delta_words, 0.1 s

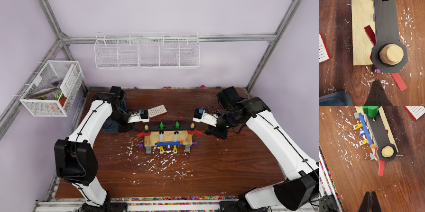R 206 649 382, -39 91 15, 33 -1 95, 0. L -107 706 432, 53 85 0, -1 0 -100, 0. Camera 886, 0 78 63, 100 0 0

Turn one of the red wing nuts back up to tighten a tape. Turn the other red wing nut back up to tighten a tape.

R left 38 down 27 away 1 ccw 10 tipleft 6 L right 0
